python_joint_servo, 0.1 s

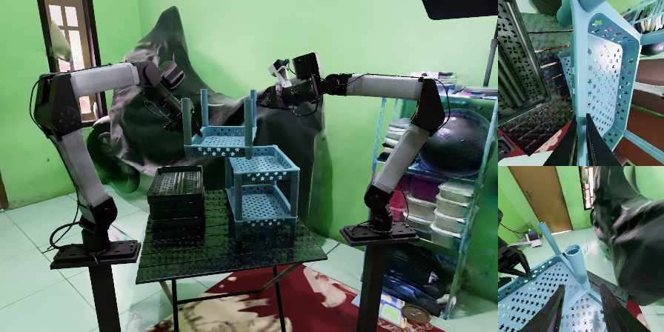R joints 59 67 70 -19 15 15, 238 -90 364, 70 66 -28, 64 -75 -18, 50. L joints -45 76 84 -63 24 -46, 181 124 279, 8 -65 -76, -15 -76 63, 12. Camera -832 102 504, 94 -13 -31, -13 -99 0
right.servo_j([1.031, 1.173, 1.216, -0.340, 0.264, 0.258])
right.gripper.move(0.050)
left.servo_j([-0.786, 1.335, 1.465, -1.103, 0.413, -0.799])
left.gripper.move(0.012)

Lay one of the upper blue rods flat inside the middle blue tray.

right.servo_j([1.035, 1.170, 1.212, -0.328, 0.266, 0.264])
left.gripper.move(0.000)
